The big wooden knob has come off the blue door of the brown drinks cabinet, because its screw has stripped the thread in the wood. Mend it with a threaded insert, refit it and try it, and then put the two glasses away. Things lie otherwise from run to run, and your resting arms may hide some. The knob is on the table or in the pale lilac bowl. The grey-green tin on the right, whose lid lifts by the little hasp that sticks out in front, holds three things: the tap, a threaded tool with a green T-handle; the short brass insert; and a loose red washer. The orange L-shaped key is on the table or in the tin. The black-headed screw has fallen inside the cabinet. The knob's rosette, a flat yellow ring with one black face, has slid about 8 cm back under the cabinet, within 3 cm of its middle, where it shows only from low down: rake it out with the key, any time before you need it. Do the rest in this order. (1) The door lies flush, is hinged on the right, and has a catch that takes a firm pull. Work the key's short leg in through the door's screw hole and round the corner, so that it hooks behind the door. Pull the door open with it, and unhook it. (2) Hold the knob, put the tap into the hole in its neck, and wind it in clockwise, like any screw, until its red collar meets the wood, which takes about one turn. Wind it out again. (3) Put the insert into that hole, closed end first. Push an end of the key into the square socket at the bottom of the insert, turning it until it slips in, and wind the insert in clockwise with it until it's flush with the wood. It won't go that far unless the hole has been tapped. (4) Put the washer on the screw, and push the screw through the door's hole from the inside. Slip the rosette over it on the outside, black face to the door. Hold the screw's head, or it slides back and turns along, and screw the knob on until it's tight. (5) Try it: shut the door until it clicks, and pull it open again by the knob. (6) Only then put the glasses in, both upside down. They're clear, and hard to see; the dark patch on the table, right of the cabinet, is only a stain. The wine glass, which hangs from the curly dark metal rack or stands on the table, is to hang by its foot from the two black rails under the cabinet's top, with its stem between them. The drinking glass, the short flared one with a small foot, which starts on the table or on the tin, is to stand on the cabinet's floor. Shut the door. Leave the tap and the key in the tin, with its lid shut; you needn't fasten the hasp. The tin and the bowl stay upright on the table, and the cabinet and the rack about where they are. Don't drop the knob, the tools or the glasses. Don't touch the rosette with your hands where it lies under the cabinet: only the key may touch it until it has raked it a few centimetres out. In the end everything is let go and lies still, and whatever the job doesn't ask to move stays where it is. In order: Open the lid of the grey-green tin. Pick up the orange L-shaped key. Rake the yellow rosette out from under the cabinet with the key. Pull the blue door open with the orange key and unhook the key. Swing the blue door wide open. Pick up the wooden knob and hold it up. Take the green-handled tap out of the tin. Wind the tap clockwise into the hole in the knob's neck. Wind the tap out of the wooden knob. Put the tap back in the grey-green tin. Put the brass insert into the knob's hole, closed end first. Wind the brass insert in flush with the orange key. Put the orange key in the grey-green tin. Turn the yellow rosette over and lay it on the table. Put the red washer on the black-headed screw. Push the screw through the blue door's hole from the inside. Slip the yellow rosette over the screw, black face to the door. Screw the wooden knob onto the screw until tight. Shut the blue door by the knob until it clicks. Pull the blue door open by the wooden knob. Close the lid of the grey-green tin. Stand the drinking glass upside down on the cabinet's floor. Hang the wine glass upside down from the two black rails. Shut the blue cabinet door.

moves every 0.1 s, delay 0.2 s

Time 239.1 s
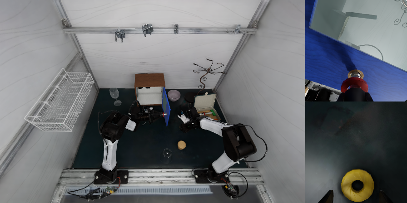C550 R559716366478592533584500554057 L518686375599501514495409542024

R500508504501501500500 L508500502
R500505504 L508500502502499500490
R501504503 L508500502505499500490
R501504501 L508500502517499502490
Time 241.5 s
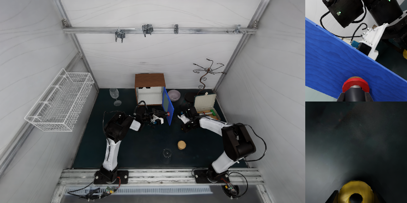C550 R560716364481594528585501553044 L527686377598500519509588454024

R493475513508499504490 L503500502564497514490
R494478512507499504490 L503500501548498510490
R495485508505499503490 L503499500534498507490
R497494503502499502490 L502499500519499504490
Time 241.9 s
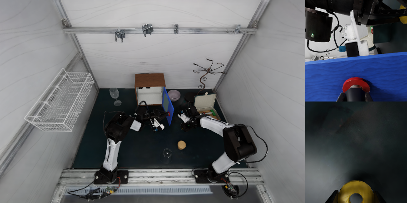C550 R560712366480593532585500553044 L528686377598500520496598520024

R498500500 L502499500510499502490
R498500501 L501499500505500501490
hold
hold
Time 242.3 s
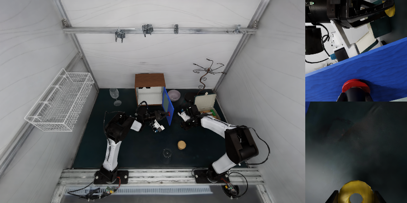C550 R559709367478591534584500554044 L529686377598500521492591540024

hold
hold
hold
hold
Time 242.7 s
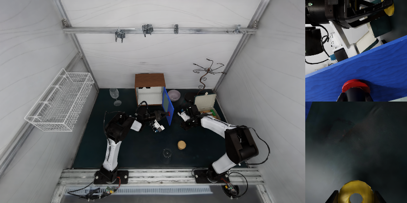C550 R558709367478591534584500554044 L529686377598500521491590542024

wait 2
R491495502497508514490 L500501500485500497490
R482488504494516529490 L500502500470500494490
R481482506491523539490 L500501500453501489490
R482479506488526543490 L500501500441501487490
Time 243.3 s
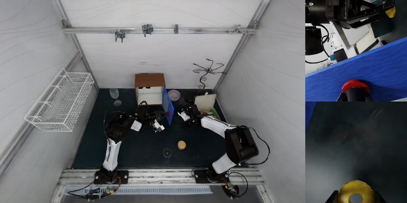C550 R557709368474590535585505552044 L529686377598500521492592537024

R484478502486525544490 L500500500431501484490
R485477500484523545490 L499500500426501483490
R486479497481521546490 L499500499423501482490
R487481497479518546490 L499500499422501482490
